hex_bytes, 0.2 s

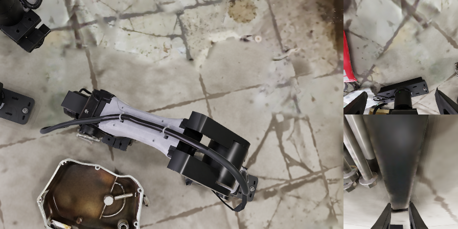R 48 860 42, 30 95 -10, 37 -1 93, 22. L -195 711 253, 1 100 1, 78 0 -63, 91. Camera 874, 18 98 11, 98 -18 0

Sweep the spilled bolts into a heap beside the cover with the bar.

7E28707B77F68157EBFFF800800800800800800001
